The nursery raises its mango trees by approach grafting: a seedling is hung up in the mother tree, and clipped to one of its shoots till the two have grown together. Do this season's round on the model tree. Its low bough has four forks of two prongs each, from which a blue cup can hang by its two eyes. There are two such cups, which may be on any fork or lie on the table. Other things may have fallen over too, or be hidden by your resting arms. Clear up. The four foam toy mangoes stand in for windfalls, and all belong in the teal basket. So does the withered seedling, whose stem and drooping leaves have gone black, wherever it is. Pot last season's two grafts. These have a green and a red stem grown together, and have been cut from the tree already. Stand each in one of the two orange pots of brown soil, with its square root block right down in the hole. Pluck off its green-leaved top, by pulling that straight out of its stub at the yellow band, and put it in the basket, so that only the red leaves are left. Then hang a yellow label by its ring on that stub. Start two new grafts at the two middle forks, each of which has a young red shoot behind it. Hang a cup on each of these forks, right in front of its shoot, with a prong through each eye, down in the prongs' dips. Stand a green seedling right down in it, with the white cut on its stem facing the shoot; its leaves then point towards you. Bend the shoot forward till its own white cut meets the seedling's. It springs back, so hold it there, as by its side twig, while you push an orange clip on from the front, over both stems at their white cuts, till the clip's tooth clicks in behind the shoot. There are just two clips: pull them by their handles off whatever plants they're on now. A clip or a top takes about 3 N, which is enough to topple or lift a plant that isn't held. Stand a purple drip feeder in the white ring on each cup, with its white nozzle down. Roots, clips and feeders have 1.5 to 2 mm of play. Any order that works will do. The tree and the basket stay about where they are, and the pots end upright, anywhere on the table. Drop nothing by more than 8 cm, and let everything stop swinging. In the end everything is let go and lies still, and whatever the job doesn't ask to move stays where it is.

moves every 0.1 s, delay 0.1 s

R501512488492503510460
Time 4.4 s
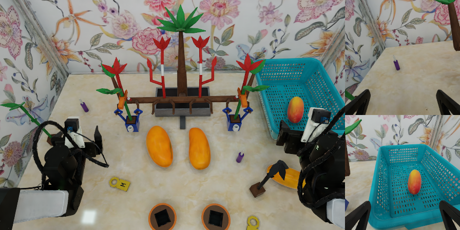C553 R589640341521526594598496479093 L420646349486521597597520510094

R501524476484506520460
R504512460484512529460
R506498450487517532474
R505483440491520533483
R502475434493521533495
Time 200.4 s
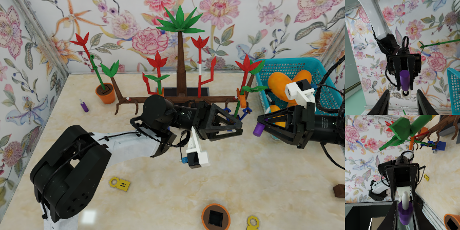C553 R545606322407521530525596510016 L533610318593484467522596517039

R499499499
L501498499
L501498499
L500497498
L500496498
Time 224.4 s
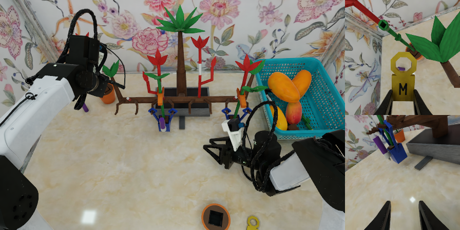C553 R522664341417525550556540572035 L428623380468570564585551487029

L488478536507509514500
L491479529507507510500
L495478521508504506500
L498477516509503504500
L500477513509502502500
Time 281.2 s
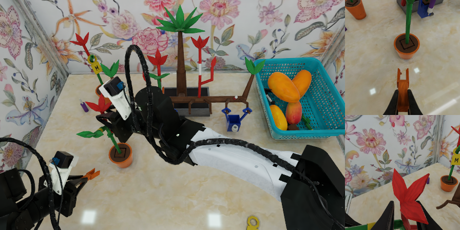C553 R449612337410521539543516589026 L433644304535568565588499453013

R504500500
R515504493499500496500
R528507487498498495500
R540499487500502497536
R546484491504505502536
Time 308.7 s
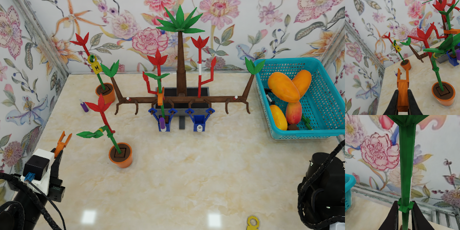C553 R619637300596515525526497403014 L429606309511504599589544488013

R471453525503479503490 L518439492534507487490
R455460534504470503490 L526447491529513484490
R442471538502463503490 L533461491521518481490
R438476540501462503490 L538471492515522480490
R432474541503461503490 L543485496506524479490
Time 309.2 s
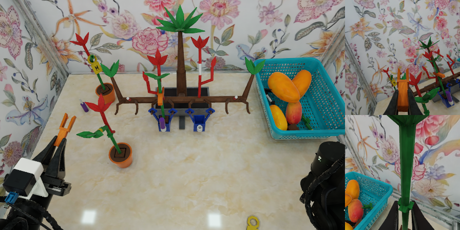C553 R604619312581513557556509418014 L445591304536472589591533474013

R428471542505460503490 L544497501500525480490
R424470541504460503490 L547514509491522482490
R421469541504460502490 L548527516485519484490
R418468540504461502490 L544538525480512487490
R417469537504462501490 L539544530477507490490
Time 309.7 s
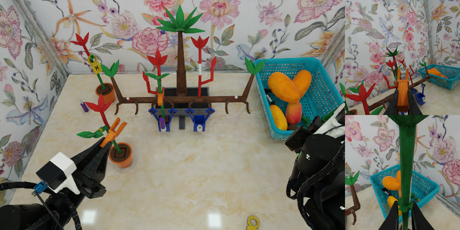C553 R581611326550514586585513449014 L465598306560478577580515442013

R416469535504463501490 L531539536478501489490
R415468534504463501490 L527531538479498488490
R415467532505464500490 L522532541480495487490
R414467531506465500490 L519530544481492485490
R413469530507465498490 L515531545483490485490
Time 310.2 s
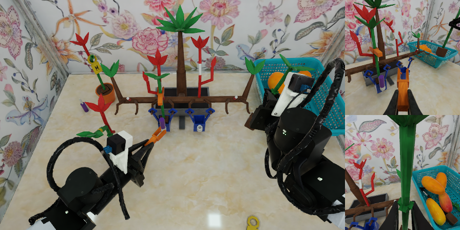C553 R553602341511514598598514487014 L481625320563511577578491438013

R413471529508466498490 L514534546484489485490
R417477528508468496490 L510530540488489487490
R420483528509470494490 L507525536491489489490
R434495524508476493490 L502511527496491490490
R445504520507480492490 L500501521500492492490
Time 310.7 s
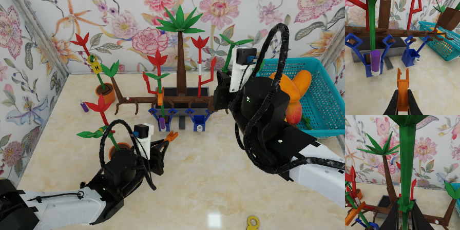C553 R523599358476513596597507523013 L489648335557531576582470451013

R461506512505485494490 L498492514502494493490
R472503509505489496490 L498488511504495495490
R481494503505492499490 L497487509504496496490
R486488501506493501490 L497489508504496497490
R488486500506494502490 L497494506502497498490
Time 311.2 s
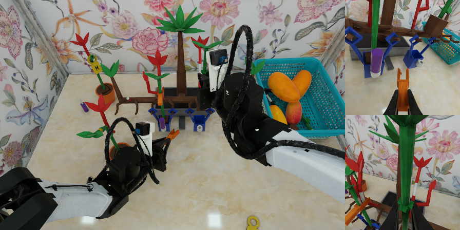C553 R516605362468516593595501532013 L489649336557530577582467453013

R489486500506495502490 L498497503501498500490
R495493500503497500490 L498497503
R500500500501499499490 L498497503
L498497503
L498496503
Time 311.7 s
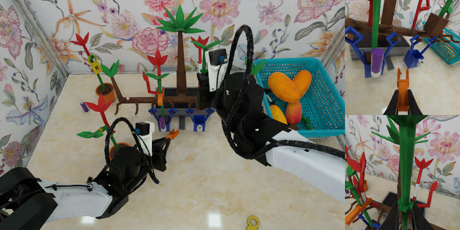C553 R516605362467516593594500533013 L489649336556530577582467453013

R498499499 L498496503
R498498499 L498496503
R498498499 L498496503
R497498499 L498496503
R497498499 L498496503
R497498499 L498497503
R498498499 L498496503
R498498499 L499497503
R498498499 L499496503
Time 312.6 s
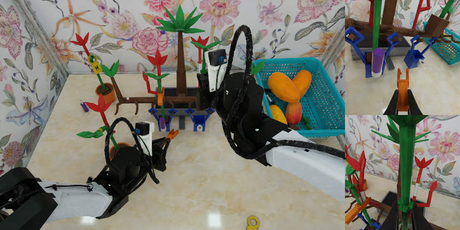C553 R516605362467516593594500533013 L489649337556530577582467453013

R498498499 L499497503
R498498499 L499497502
R498498499 L499497502
R498498499 L499497502
R498499500 L499497502
R499499500 L499497502
L499497502
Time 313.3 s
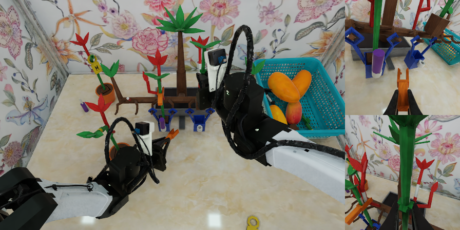C553 R515604362466515593594499534013 L489649337556530577582467454013

L499497502
L500497502
L500498501
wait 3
R499501499506498503490
R498501497512496505490
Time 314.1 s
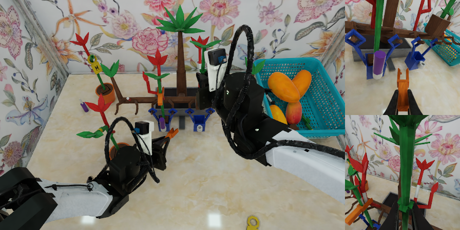C553 R515604362465514593594500535013 L489648337555530578583467454013

R499518496510496504490
R500529498507498503490
R500536501503499501490
R501539503500500499490
R501523503
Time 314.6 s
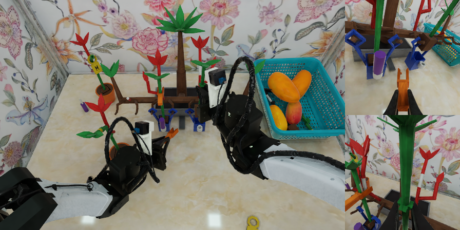C553 R515618359462510592592499538013 L489648337555530578583467454013

R502508503
R501498503
R501498503
R502499503500501500490
R503499503499502500490
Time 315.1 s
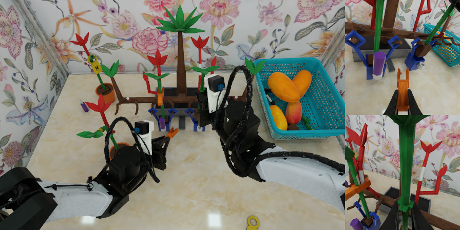C553 R515620360462508592592499538013 L489648337555529578582467454013

R503499503
R503499503
R502499502
R502499502
R502499502
R502500502
R502499502
R502499502
R502498502
R502498502
R502498502
R502498502
R502498502
R503498505500503501490
R503499507501503501490
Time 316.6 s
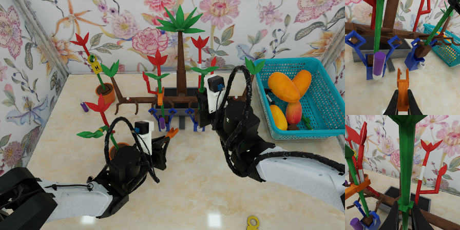C553 R515620360462509592593498538013 L489648337555529578582467454013

R502502507501503501490
R500505507500502500490
R499508507
R498509506499501500490
R498506506
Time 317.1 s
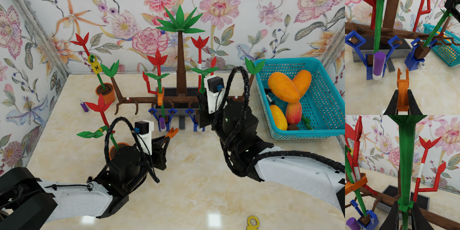C553 R515623360464511593593498536013 L489648337555529578582467454013

R498504507
R497508504500500502490
R496514502500499503490
R499515502500499503490
R501517501
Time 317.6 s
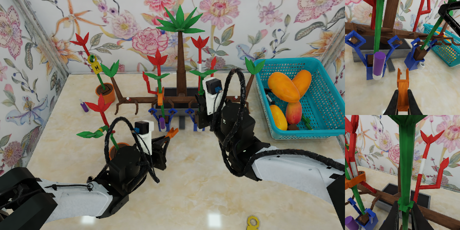C553 R515625361464510593593498536013 L489648337555529578582467454013

R501521500
R499525500
R500524500
R501521500498499500490
R501515500
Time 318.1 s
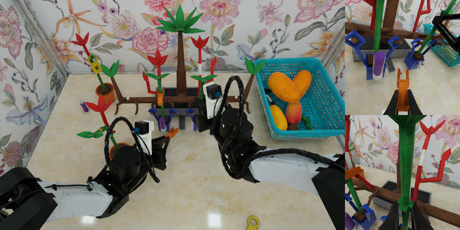C553 R515631361464511593593499536013 L489648337555529578582467454013

R501510500
R501509500
R501509500
R501505500
R501501499500500499490
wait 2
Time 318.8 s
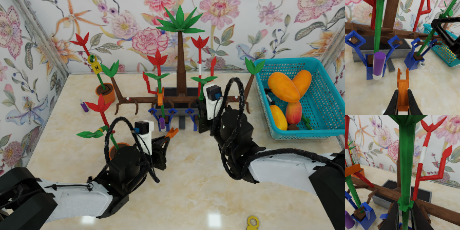C553 R516631361464511593593499537013 L489648337555529578582467454013

hold
hold
hold
R500501499499500499515
R500501499499500499515
R500501499499500499513
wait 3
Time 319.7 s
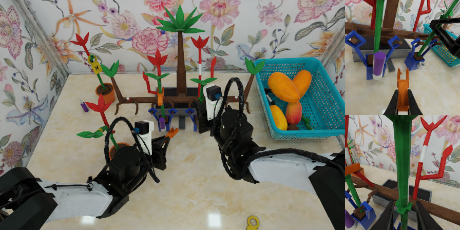C553 R516632361464512592593499537027 L489648337555529578582467454013

hold
R500497499
R504499489
R509502479499501499500
R507522462489494497500 L494491504506489508490
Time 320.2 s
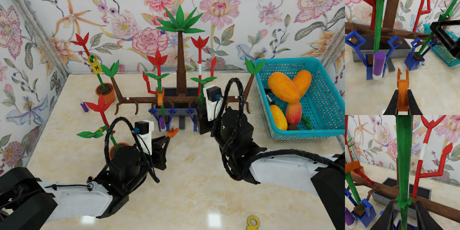C553 R517633360464514592593498536027 L489648337555529578582467454013

R500538450480487495500 L488481508512479515490
R508523465475483499500 L503468503517474520490
R519504484472481505500 L519454499520474522490
R526491509468484509500 L537445499519474520490
R524487524465485512500 L543446502517473518490
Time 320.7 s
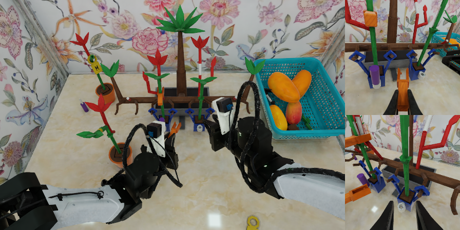C553 R524636349454533582588506547027 L496639336537521591593486466013

R508490526463482513500 L539459510512473515490
R501500524460480514500 L532470514508475512490
R498507525461481514500 L519481516504480509490
R498504527463483516500 L512487517502484507490
R497502526470486515500 L503495510501490506490
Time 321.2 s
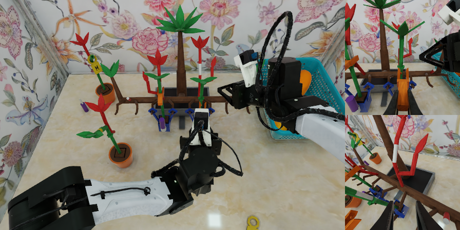C553 R534623370436548560577538552027 L517622340511506599599497490013

R496500526476489514500 L501500505500494506490
R494505519482491511500 L498503501499497505490
R493508515486493509500 L500502501499498504490
R494510506489495506500 L500500502
R496510502492497505500 L500499503499500502490
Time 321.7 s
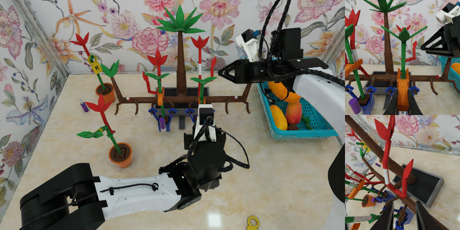C553 R534621380426548547567555550027 L516622341505506600600499495013

R497508500494498504500 L500499503
R498507501495498503500 L501499502
R498505502498498502500 L501499502
R498502502501498501500 L501499502
R498502503 L501499502
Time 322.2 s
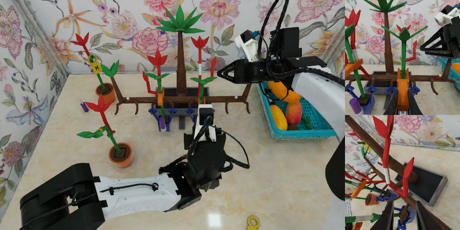C553 R533622380425548545566557550027 L516622341505506600600499495013

R498502503 L501499502
R498502503 L501499502
R498502502 L501497502
R498503502 L501497501
R498503502 L501497500
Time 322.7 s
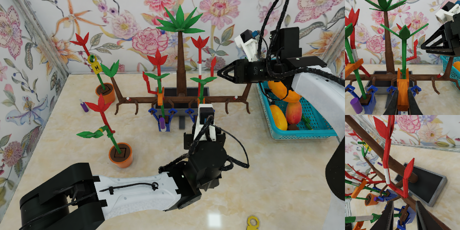C553 R533621380425548545566556550027 L516622342505507600600501495013

R498503502 L501497500
R498503502 L501497500
R498504501 L501497500
R498503501 L501497500
R498504501 L501497500
R498504501 L501497500
R498504501
R498504501
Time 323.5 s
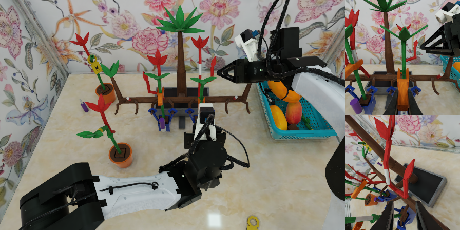C553 R533621380425547546566556551027 L516622342505507600600500495013

R498504501
R499504501
R499504502
R499505502
R500505502
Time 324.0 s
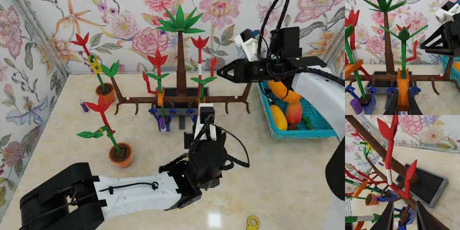C553 R533621380424546545565556552027 L516622342505507600600501495013

R500505502
R500505502
R500505502
R491508512501501500500
R482512522502502499500
R476516524
R473514520501501499500
R481506512
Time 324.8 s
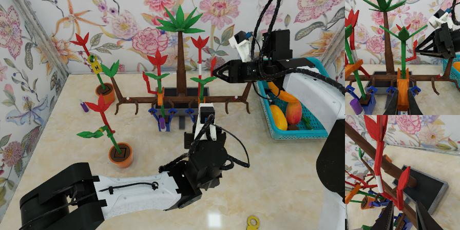C553 R528627385424547544565555553027 L516622342505507600600501495013

R491497509
R499494508501503500500
R500494507501503500500
R502495504
R504497500500501500500
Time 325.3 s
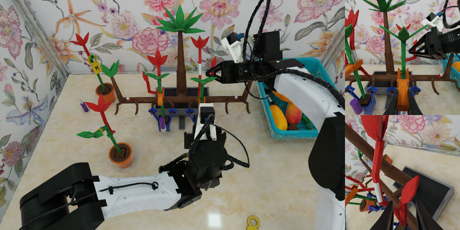C553 R525627386423546544564555554027 L516622342505507600600501495013

R504497500
R502498499
R501498499
R501497499
R501497499
R501498499
R501497499
R501497499
R501497499
R501497499
R501497499
R501497499
R501498499
R501497499500501499474
R500497499500501500474
R501497499500501500490
R502499501501502498492
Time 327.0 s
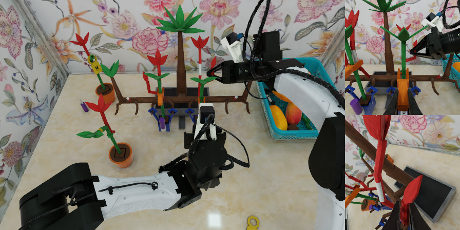C553 R525627385422546543563556554009 L516622342505507600600501495013

R502499501501502499492
R502499501501502499492
R500482504515503499492
R498465507530504500492
R499463499538504500492
R501461494543505501492
R501461488547505501492
